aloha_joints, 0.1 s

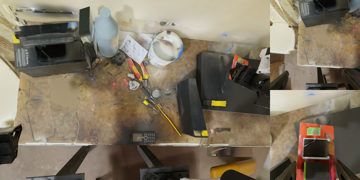R joints -32 115 113 -59 -7 -10, 432 -474 195, 48 -16 -86, -33 -94 -2, 67. L joints 12 76 98 -85 6 12, 270 271 302, 47 0 -88, -2 -100 -1, 92. Camera 303 4 701, 14 -14 -98, -3 -99 14
[0.203, 1.329, 1.714, -1.482, 0.099, 0.214, 1.00, -0.556, 2.008, 1.972, -1.026, -0.115, -0.178, 0.73]

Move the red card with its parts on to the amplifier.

[0.203, 1.329, 1.714, -1.482, 0.099, 0.214, 1.00, -0.632, 2.101, 2.011, -0.962, -0.062, -0.116, 0.71]
